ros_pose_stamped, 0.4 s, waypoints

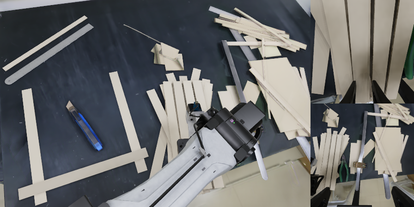R 273 -346 304, 46 1 -89, 2 -100 0, 95. L 226 -123 53, 8 -8 -99, -13 -99 7, 26. Camera 138 59 599, 41 -19 -89, -20 -97 11
right_pose: {position: {x: 0.2733, y: -0.3460, z: 0.3039}, orientation: {x: -0.971, y: -0.008, z: -0.239, w: 0.002}}
right_gripper: {position: 0.0946}
left_pose: {position: {x: 0.2260, y: -0.1228, z: 0.0532}, orientation: {x: 0.996, y: -0.064, z: 0.044, w: 0.037}}
left_gripper: {position: 0.0264}

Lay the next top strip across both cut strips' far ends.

right_pose: {position: {x: 0.2733, y: -0.3458, z: 0.3040}, orientation: {x: -0.971, y: -0.008, z: -0.239, w: 0.002}}
left_pose: {position: {x: 0.2298, y: -0.1160, z: 0.0412}, orientation: {x: 0.997, y: -0.057, z: 0.050, w: 0.015}}
left_gripper: {position: 0.0260}
